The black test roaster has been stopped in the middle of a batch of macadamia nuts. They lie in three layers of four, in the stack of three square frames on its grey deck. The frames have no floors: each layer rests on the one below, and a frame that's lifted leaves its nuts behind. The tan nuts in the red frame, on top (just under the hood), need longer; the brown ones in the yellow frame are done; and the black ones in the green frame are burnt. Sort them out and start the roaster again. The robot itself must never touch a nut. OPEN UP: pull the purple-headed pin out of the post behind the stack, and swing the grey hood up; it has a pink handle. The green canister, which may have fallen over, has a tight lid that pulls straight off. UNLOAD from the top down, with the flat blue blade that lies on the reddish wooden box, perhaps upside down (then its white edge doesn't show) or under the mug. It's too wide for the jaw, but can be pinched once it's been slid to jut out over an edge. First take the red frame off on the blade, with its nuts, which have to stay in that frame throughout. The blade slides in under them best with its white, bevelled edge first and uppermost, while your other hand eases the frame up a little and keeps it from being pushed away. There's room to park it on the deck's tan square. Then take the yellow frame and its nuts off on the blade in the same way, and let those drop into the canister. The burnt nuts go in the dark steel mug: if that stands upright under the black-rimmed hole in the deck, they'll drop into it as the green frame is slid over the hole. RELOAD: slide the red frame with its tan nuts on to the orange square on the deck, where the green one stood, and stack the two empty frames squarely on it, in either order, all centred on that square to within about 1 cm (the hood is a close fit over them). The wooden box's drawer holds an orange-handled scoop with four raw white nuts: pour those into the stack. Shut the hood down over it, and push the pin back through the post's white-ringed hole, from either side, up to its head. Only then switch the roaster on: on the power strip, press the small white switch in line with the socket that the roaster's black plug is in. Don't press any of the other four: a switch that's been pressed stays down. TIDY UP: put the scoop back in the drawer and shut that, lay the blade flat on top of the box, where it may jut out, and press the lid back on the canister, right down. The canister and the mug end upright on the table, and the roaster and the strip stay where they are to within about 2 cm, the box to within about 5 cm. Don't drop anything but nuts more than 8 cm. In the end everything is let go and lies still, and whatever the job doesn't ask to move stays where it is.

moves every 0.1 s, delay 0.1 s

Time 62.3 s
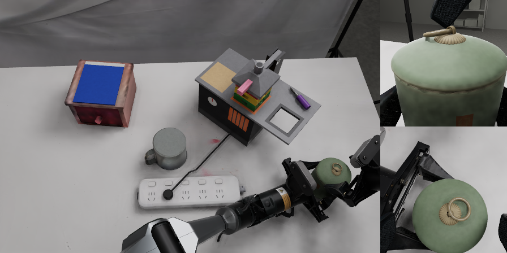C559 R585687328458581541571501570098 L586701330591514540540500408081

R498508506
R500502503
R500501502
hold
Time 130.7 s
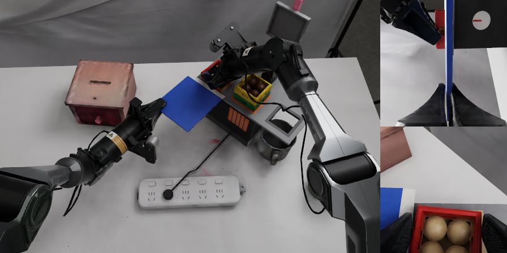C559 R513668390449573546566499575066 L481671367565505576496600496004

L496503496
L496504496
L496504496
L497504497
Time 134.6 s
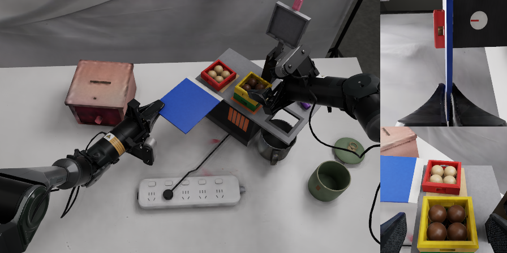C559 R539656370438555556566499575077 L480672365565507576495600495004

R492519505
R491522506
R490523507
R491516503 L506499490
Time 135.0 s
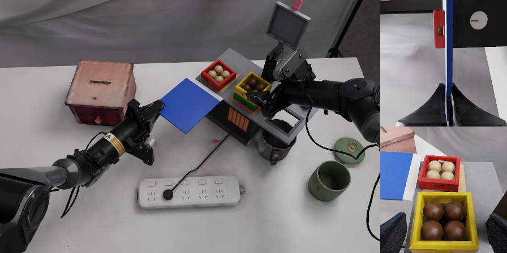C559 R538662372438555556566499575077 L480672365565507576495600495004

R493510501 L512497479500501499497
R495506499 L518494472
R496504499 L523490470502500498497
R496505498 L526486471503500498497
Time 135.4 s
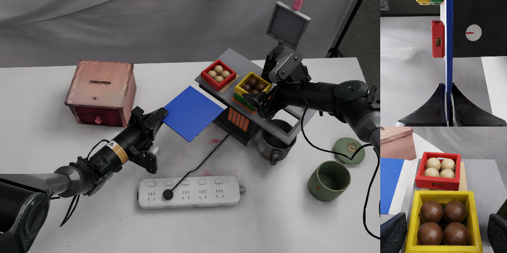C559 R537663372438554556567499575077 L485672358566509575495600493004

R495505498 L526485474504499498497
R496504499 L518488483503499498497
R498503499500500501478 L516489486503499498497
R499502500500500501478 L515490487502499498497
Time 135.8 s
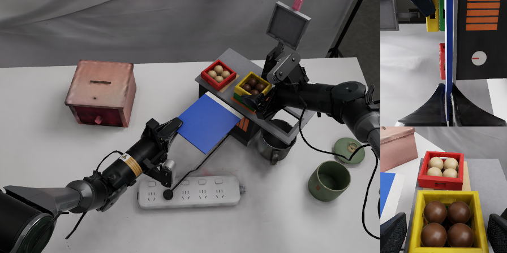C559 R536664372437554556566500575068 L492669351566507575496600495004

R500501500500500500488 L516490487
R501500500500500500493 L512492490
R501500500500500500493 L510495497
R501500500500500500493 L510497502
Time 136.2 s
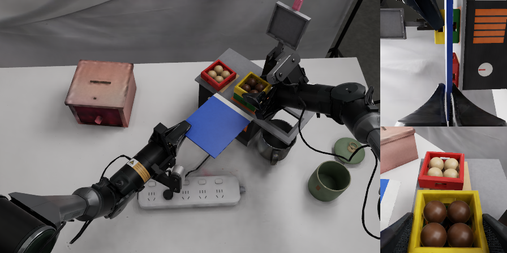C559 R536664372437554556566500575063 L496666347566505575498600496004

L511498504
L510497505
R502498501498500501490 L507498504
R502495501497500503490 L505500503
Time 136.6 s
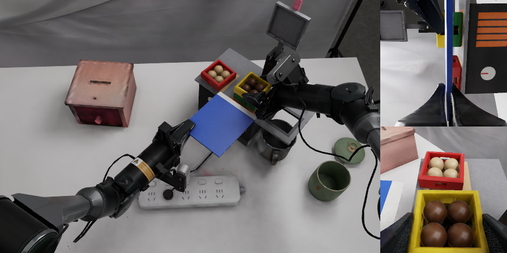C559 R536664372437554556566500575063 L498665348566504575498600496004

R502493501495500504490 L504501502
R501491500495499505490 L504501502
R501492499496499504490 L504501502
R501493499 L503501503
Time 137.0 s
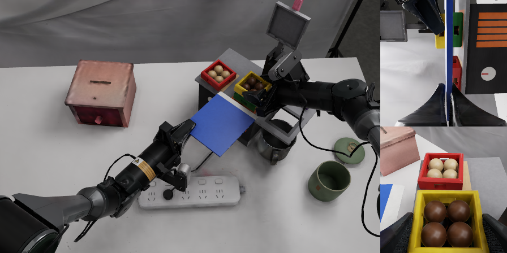C559 R536664372435555553567507574063 L499665348565505575497600496004

R500493499 L502501502
R500493500
R500493500
R500493500
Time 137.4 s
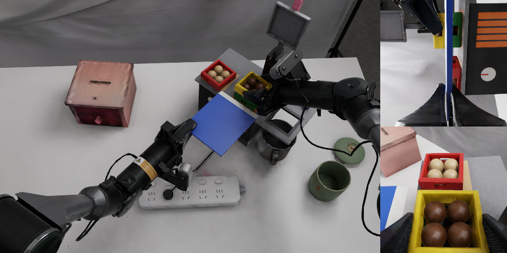C559 R536663372435555553567508574063 L499666349565505576497600497004

R500494500
R501496500
R501497500
R500498500
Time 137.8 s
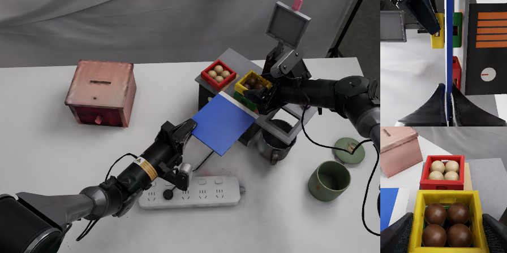C559 R536662372434554552566508575063 L499666349565504576497600497004

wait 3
R500497499 L502499502
R500496499502500501490 L504499505
R500496499 L506499506
R501497499 L506500507
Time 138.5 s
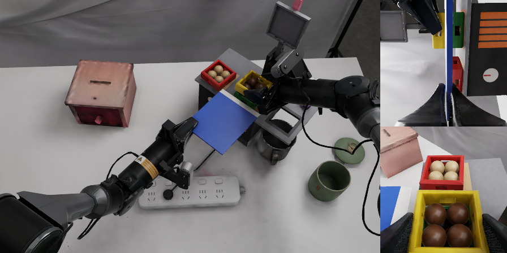C559 R536662372434554552566508575063 L500665350565503576498600498004

R500498499 L506502506
L506502506
L505503505
L504504504
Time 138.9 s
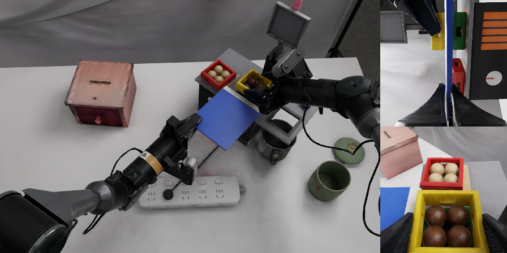C559 R536662372434553553566508575063 L502665352565503576497600498004

L503505503
L502505503500500500497
L501506502
L501505501
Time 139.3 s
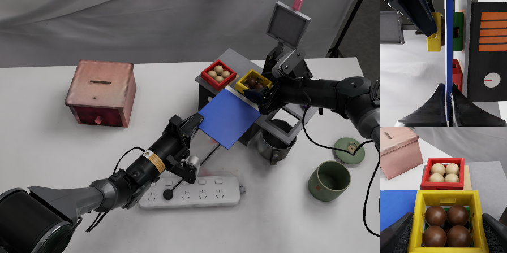C559 R536661372434553553566508575063 L503667353565504576497600497004

L501503501
L501502502
L503502503
L504502504
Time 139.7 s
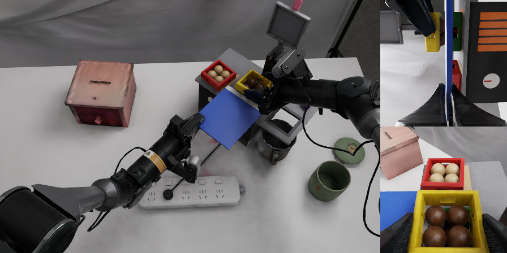C559 R536661372434553553566508575063 L504667354565503576498600498004

L505502505
L506502506
L506502507
L507501508
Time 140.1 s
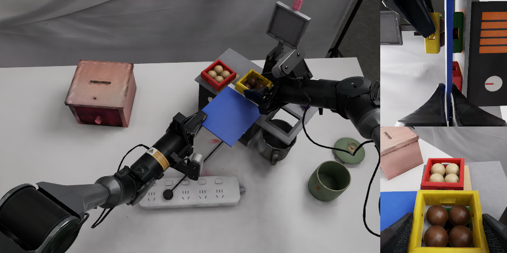C559 R536661372434553553566508575063 L506667356566503575498600498004

L507501508
L508502508
L509502509
L510502510500500500497
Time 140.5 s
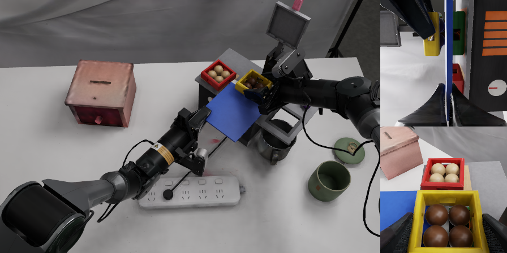C559 R536661372434553553566508575063 L508667359566503576498600499004

L510501511
L510501511
L510500511
L509500509500499500497
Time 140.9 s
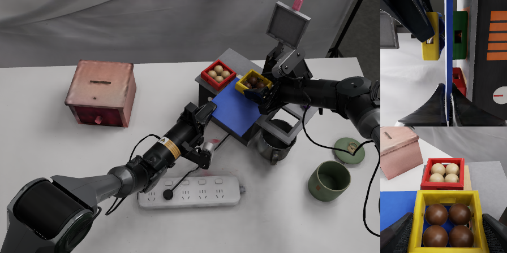C559 R536661372434553553566508575063 L511667362566502575498600499004

L507500508
L506500507
L505499507
L505499506
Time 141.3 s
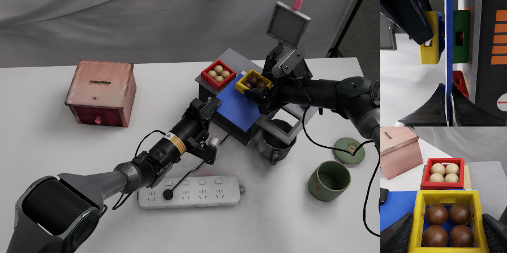C559 R536661372434553553566508575063 L514667365565502576498600499004

R499501499503500497490 L504499505500500499497
R498502499506500494490 L504498504
R499502500505500495490 L502498502
R498501501503500497490 L501498501
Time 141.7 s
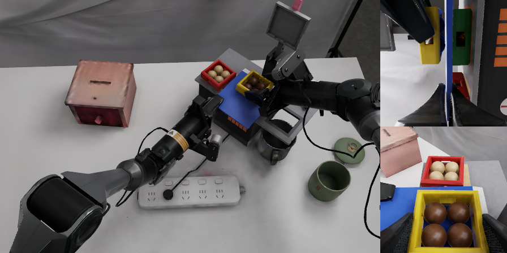C559 R537662372435553555566503575063 L515668367565501576498600500004

R497500501
R496500499
R496500499
R496500499
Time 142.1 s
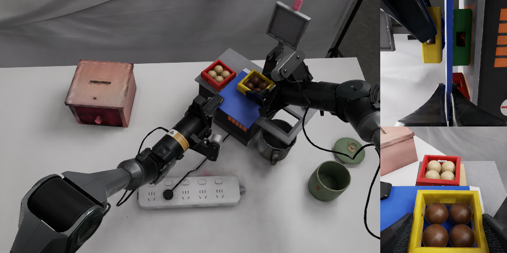C559 R537662372437553556567501575063 L515668367565501576498600500004

R497500500
hold
hold
hold
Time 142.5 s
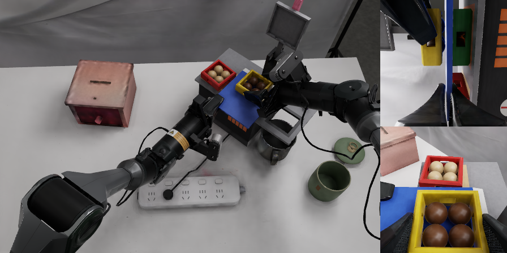C559 R537662372436553556566501575063 L515668367565501576499600499004

hold
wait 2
R500500500500500500519
R500500500500500500519
R500500500500500500513
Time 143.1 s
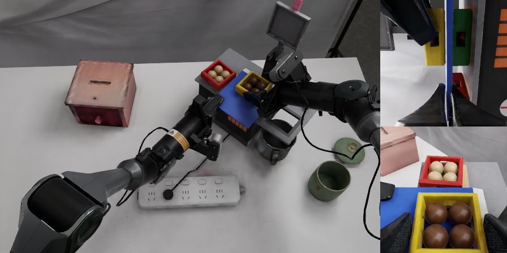C559 R537662372436553556566501575079 L515668367565501576499600499004

hold
hold
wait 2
R499491498499500498500 L500491498
R499482496498501497500 L499482495
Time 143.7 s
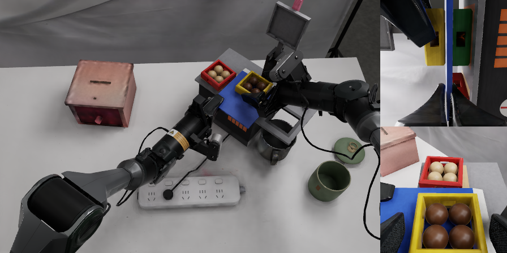C559 R536661372436553556566501575081 L515668367565502576499600499004

R500474486496502497500 L499477486500502500497
R502470477496503498500 L499474479500503500497
R502473474495503498500 L500477477500504500497
R508479469495504499500 L507483473500506500497
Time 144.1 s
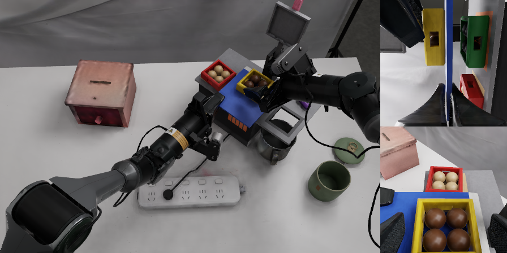C559 R537650367440555558569499572081 L515660362566503575498600498004

R513486465493505499500 L512488470499507500497
R517490466493505499500 L514491471499507500497
R523497466494506498500 L520494471500508500497
R529504467494508498500 L524496471500508500497
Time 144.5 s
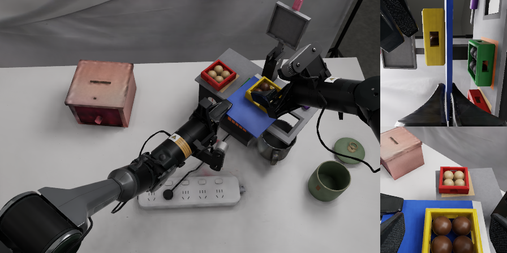C559 R540643356443558558572502569081 L520657354571504570497600497004

R527508472495507498500 L521497475500507500497
R529511473495507498500 L524500476501508500497
R532513472495507497500 L526503477501508499497
R529513475495506497500 L524503481501507499497
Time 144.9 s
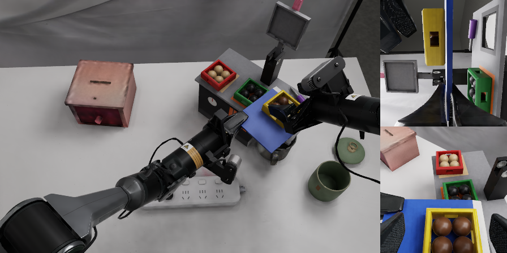C559 R550643348449561561578502563081 L528657346576505564496600497004

R530515475495506498500 L528505481501508498497
R532517474494507498500 L530506481501508498497
R527516478495506498500 L526504484502507498497
R528518478495505498508 L528506483502507498497
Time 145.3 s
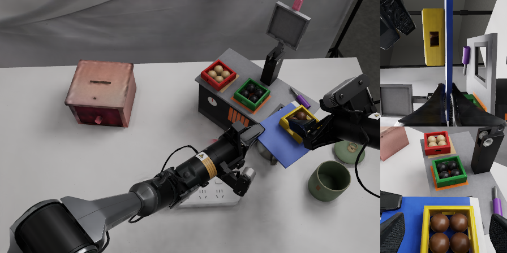C559 R559646340455563563583503556081 L537660340581506558495600496004

R530521476495505497508 L530508483502507497497
R526520479496504498505 L526506485502506497497
R526522479496505498500 L526510485502507497497
R528525478495505498500 L528512486502507497497
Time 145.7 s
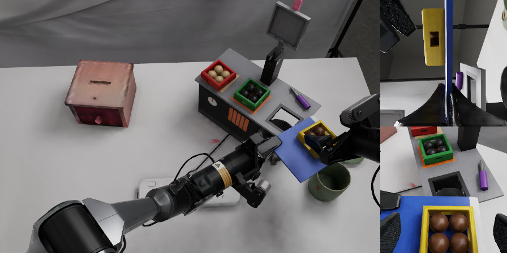C559 R568651335461566564586501551089 L546665335585506553495600496004

R523521482496504499500 L524509489502506497497
R522524484496504500500 L524514488502506498497
R523528484496504501500 L526517488502506498497
R519526486496504501500 L522514491502505498497
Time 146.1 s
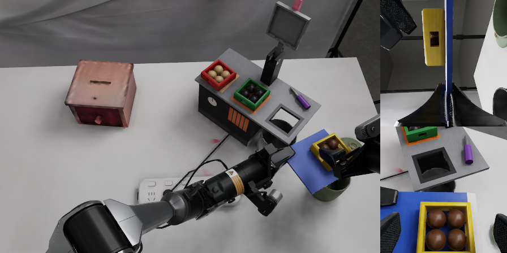C559 R576657330466568565589500546089 L554670333587506549495600497004

R517531490496503502500 L519517494501505499497
R516537494495503502500 L518520497501504499497
R515538496495502502500 L516519499501504499497
R512538498496502502500 L511519499501503499497
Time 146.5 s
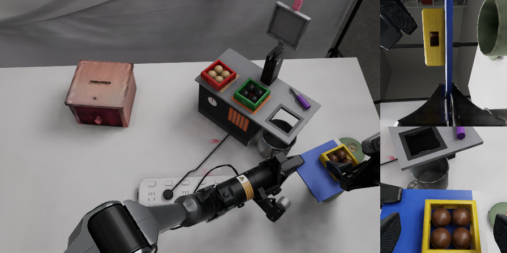C559 R582667327467571563590503543089 L561679332589507545494600497004

R508535499498502502500 L507517499501502498497
R505529499 L505510499501502498497
R504525499 L504507499502502497497
R503522499 L503504499502501497497
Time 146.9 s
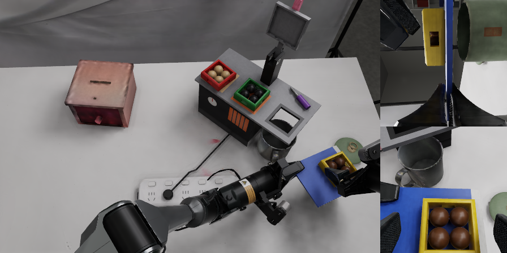C559 R584675328468570564591503542089 L562686332589509544492600496004

R502521498 L502503499502501497497
R502519497497501501500 L502502499502501497497
R501516497497501501500 L502499500502501497497
R501515497498501502500 L501497500502501497497
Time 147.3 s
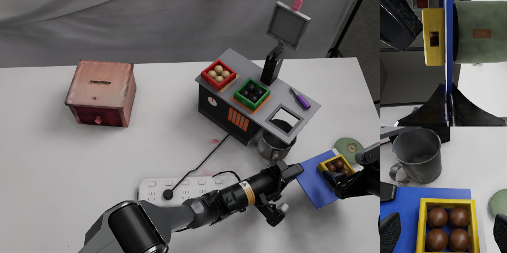C559 R584679328469571564591502542089 L562689331590509543492600496004

R500515497498501502500 L501495500502501497497
R500514497498501502500 L501494499502501497497
R500514496497501502500 L501494500502501497497
R500514496497501502500 L501494500502501497497
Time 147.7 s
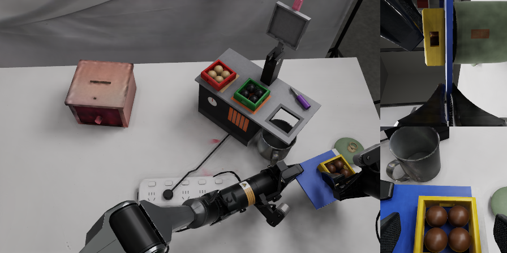C559 R584681328469570564591502542089 L562689331590508543493600496004

R500512496497500502500 L501495500
R500510496 L500497500
R499508497
R500507497
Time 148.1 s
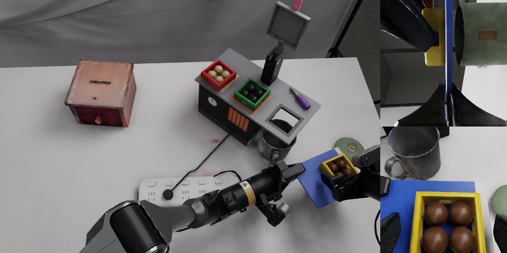C559 R584682328469571563591503542089 L563687331590505543495600498004

R500507497
R500507497
R499505497
R499504497
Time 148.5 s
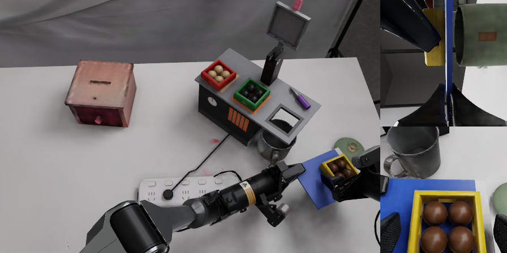C559 R584684328468571562591504542089 L563687331590505542495600498004

R499502498
hold
hold
hold
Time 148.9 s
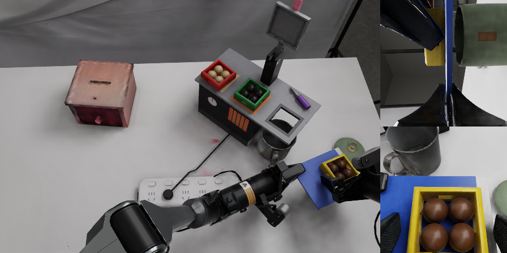C559 R584684327468572562591505541089 L563687331590505542495600498004

R499499499501500500486
R500497498501499500486
R500497499501499500473
R500497500501500500479
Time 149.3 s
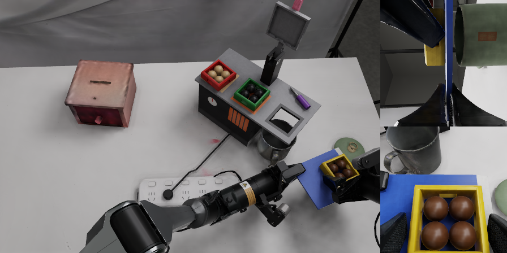C559 R584684327468571562591505541066 L563687331590505542495600498004

R500497500501500500490
R500497500501499500493
R500497500501499499493
R500497500500500499493
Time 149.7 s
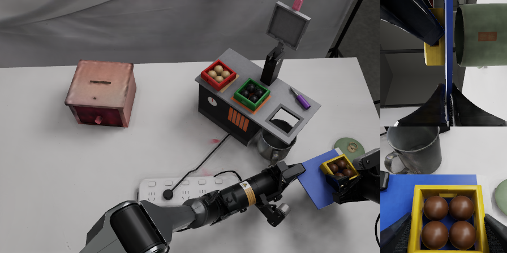C559 R585684327467571562591506541063 L563687331590505542495600498004

R500498500 L497500499
R500498501 L495499499
L491499497
L488499497
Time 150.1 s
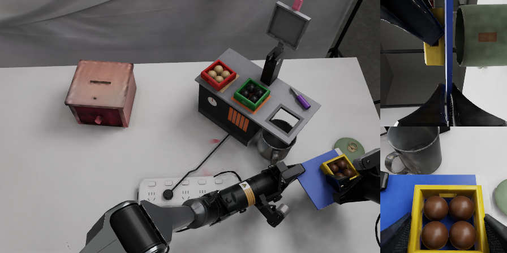C559 R585684327468571562591506541063 L562687330591505542496600498004

L487499497499499502497
L486498498
L486498497
L486499498
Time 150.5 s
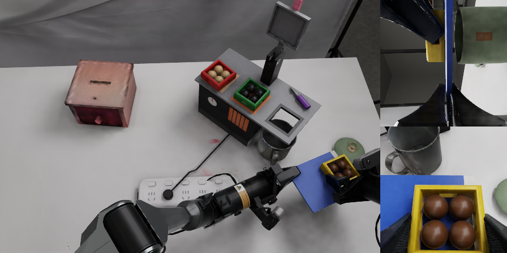C559 R584684327468572562591506541063 L559687329591506542495600497004

L486499497500500502497
L486498497
L486499497
L487499497
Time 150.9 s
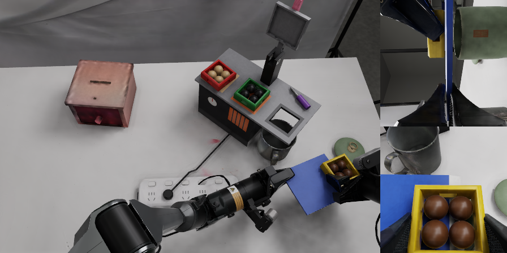C559 R585684327468572562591505541063 L555686327590507542494600497004

L487499496500499502497
L487499496
L486499496
L486499497499499502497
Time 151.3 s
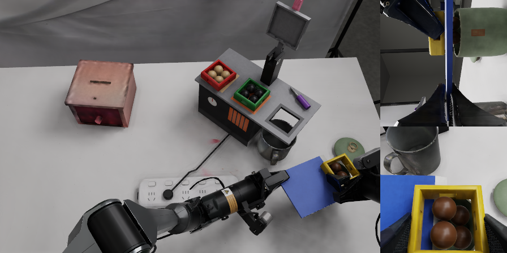C559 R585684327468572562591505541063 L552685325590508542493600497004

L485500497
L485500497
L484500496
L484500496499500502497
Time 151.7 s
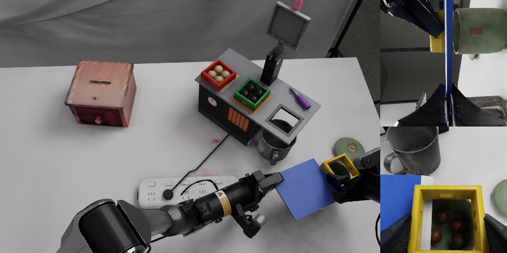C559 R585684327468572562591505541063 L548684324590509542492600496004

L483501495
L482501494499500503497
L478495493499500503497
L474490492499499503497
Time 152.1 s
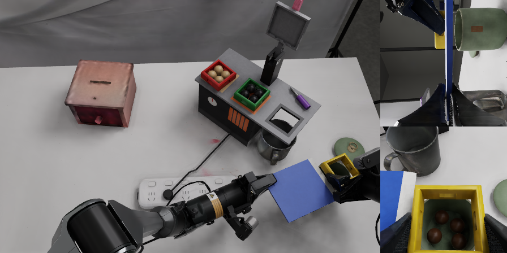C559 R585684327468572562591505541063 L543682322590509542492600496004

L467494500499498504497
L460500507498497505497
L461506511498497506497
R499493500 L460508514497496505497
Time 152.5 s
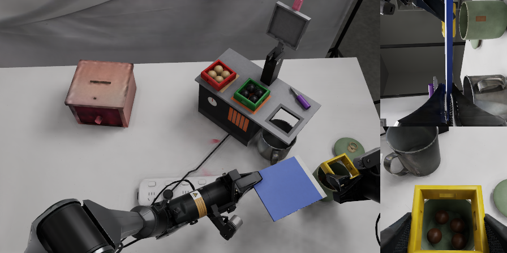C559 R585684327468572562591505541063 L532678323589511544490599496004

R498486500501499500490 L460508515497495505497
R498480501 L459508516497495504497
R492475506501497501490 L459507517497495504497
R486472510501495502490 L459506517497495503497
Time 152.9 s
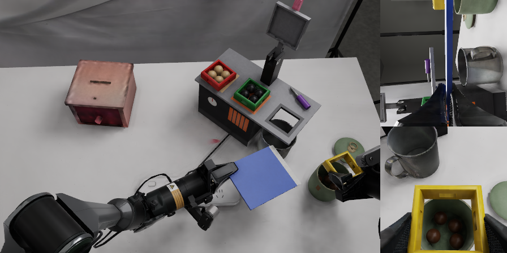C559 R585679328469572563591503541063 L519678329586513549488599494004

R483472512501494502490 L459505517497495503497
R478473516501493501490 L459504517497494502497
R473475520501492501490 L459504518497494502497
R471476522501491501490 L461503517498494501497
